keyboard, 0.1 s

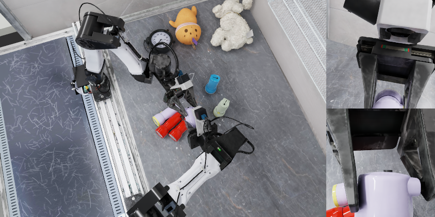R 98 896 243, -41 50 77, 90 9 42, 37. L 92 866 276, 57 -3 -82, -81 -20 -55, 46. Camera 1051, 0 95 31, 100 0 0

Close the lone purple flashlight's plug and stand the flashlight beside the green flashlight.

R> x37 L> x46
